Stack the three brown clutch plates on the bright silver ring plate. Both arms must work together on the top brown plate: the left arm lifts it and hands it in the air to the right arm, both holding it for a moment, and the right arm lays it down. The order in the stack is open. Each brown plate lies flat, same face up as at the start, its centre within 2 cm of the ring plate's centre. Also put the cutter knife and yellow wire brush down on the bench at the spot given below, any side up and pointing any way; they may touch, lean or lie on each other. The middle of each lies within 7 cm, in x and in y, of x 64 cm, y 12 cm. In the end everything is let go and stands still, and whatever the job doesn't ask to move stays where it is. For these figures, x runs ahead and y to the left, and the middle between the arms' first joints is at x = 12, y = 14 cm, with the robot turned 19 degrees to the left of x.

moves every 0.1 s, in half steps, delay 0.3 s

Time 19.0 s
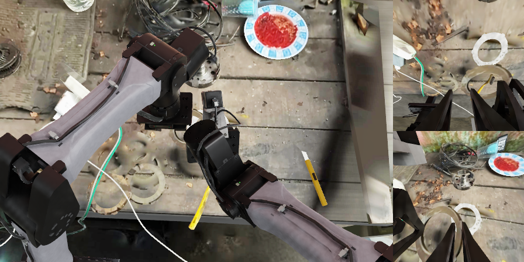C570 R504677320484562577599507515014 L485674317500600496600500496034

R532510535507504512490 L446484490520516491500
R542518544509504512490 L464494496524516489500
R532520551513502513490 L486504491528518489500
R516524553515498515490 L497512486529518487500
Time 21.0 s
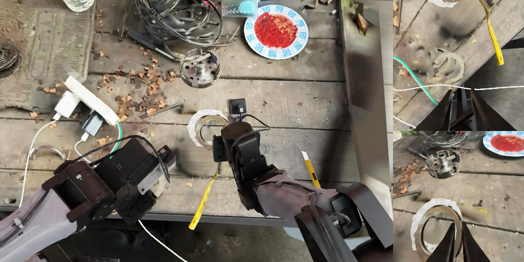C570 R518699327485563576599507514014 L471685283517598514566499425034

R485488519509504512490 L523512521513484483500
R485490519509504512490 L523512521513482483500
R485488519509504512490 L521514521511482483500
R485488517508502510490 L521512521511482485500
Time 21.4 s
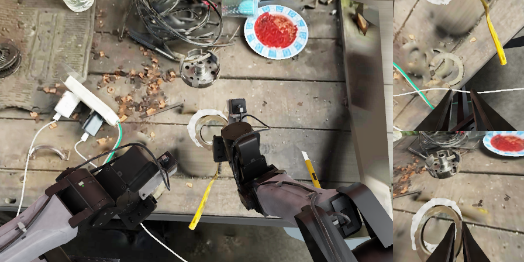C570 R518699327485563576599507514014 L472688283518597515565500424034

R485488517508502510490 L521506521511482483500
R487488517508502510490 L521502521509482486500
R487488517508504510490 L519500519509482486500
R487488515506504510490 L519500519509482486500
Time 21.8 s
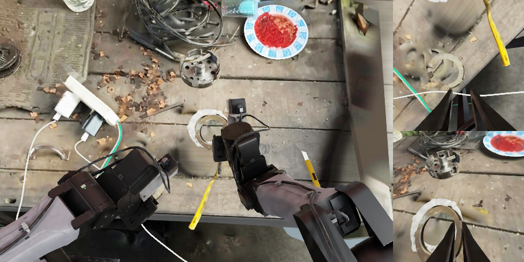C570 R518699327484562577599507514014 L472690283519597516565500424034

R487488515506504510490 L519500519509482486500
R487488515506502510490 L519500517509482486500
R487488515506502510490 L517500517507482488500
R487488515506504510490 L517500517507482488500
